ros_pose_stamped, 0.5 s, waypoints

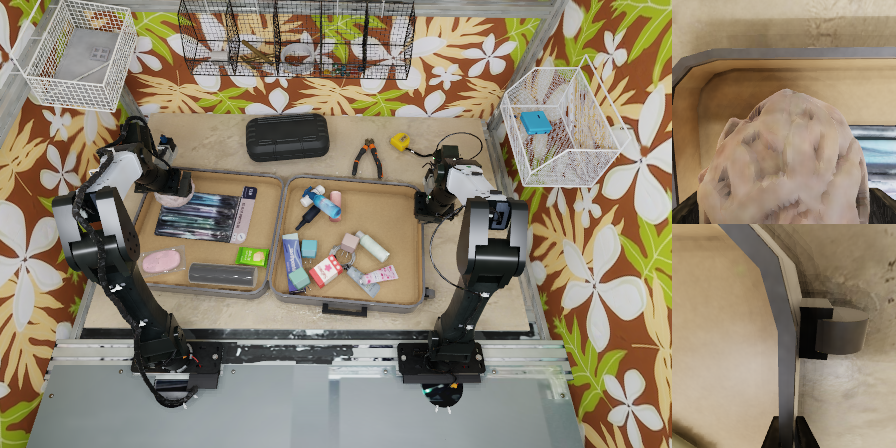R 354 -294 52, 7 15 -99, -8 -98 -15, 9. L 431 386 78, 33 -3 -94, -10 -100 0, 90. Camera -150 -43 958, 47 -2 -88, 0 -100 2
right_pose: {position: {x: 0.3541, y: -0.2944, z: 0.0522}, orientation: {x: -0.996, y: 0.044, z: -0.031, w: 0.075}}
right_gripper: {position: 0.0091}
left_pose: {position: {x: 0.4307, y: 0.3856, z: 0.0776}, orientation: {x: 0.985, y: -0.048, z: 0.168, w: 0.007}}
left_gripper: {position: 0.0904}

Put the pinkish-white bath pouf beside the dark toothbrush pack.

right_gripper: {position: 0.0046}
left_pose: {position: {x: 0.4215, y: 0.3844, z: 0.1110}, orientation: {x: 0.985, y: -0.044, z: 0.166, w: 0.007}}
left_gripper: {position: 0.0910}
